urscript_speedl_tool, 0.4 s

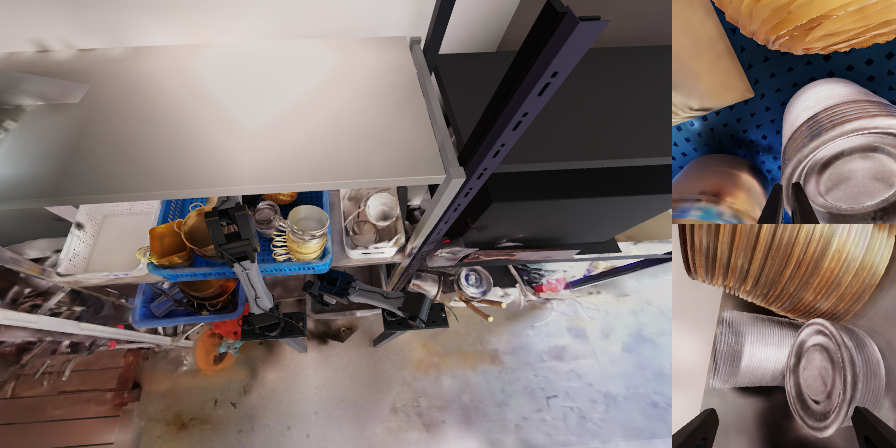R -34 1363 465, 14 32 94, 30 89 -35, 92. L -296 889 518, 0 100 -1, 96 -1 -28, 7. Camera 1003, 0 89 46, 100 0 0

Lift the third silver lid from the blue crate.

speedl(in_tool([0.003, -0.004, 0.000, 0.01, 0.02, 0.01]), a=5) # right
rq_move(1) # right
speedl(in_tool([0.002, -0.001, -0.020, 0.00, 0.00, 0.00]), a=5) # left
rq_move(255) # left
